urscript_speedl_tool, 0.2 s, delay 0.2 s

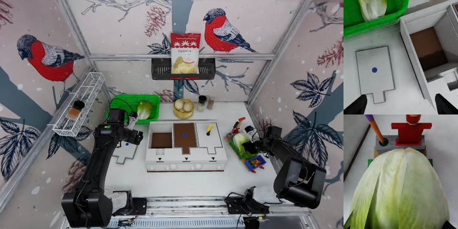R 456 796 424, -20 85 49, 93 1 37, 72. L -206 661 411, 16 87 47, 95 0 -33, 90. Camera 878, 0 76 65, 100 0 0

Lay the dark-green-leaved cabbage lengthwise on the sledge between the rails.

speedl(in_tool([0.000, 0.000, 0.000, 0.00, 0.00, 0.00]), a=5) # right
rq_move(21) # right
speedl(in_tool([0.048, -0.026, 0.032, 0.02, 0.03, 0.02]), a=5) # left
rq_move(6) # left
